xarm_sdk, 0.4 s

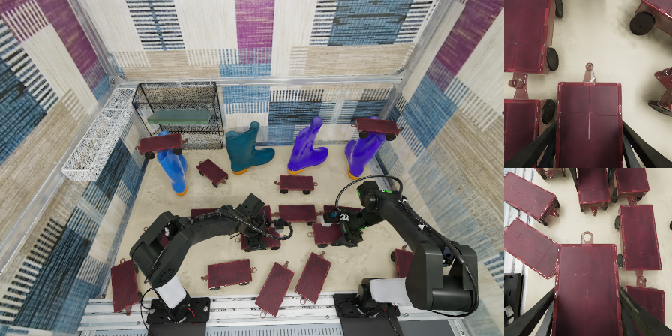R 208 -224 104, 0 56 -83, 100 -2 -2, 75. L 225 14 41, 3 -50 -87, -100 -5 -1, 75. Camera -114 57 879, 63 0 -78, -2 -100 -2
right.set_servo_cartesian([208.3, -224.3, 104.1, -178.8, -34.3, 88.3])
right.set_gripper_position(684)
left.set_servo_cartesian([225.5, 13.7, 40.6, -179.4, -30.0, -87.5])
left.set_gripper_position(685)

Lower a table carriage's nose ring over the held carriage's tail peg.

right.set_servo_cartesian([229.5, -150.9, 78.9, -180.3, -35.9, 89.1])
right.set_gripper_position(585)
left.set_servo_cartesian([223.6, 14.7, 39.8, -180.0, -29.6, -87.0])
left.set_gripper_position(586)
